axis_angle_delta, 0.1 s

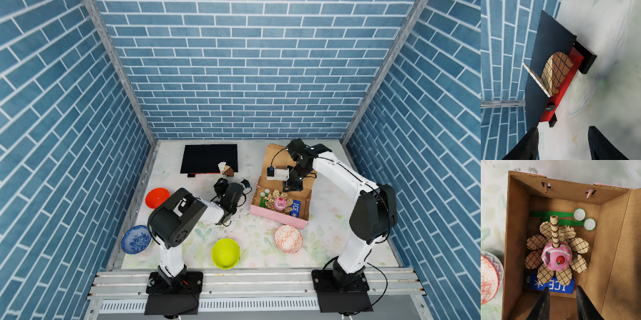R 324 -128 153, 4 28 -96, 99 -15 0, 27. L 393 142 82, 90 19 -39, -30 -38 -88, 51. Camera -135 77 889, 64 -2 -77, -1 -100 1

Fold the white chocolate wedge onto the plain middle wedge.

right position: 0.0 0.0 0.0; rotation: -0.18 0.55 0.82 0.1; gripper: 2.7
left position: 1.4 -1.0 1.2; rotation: 0.06 -0.76 -0.65 6.7
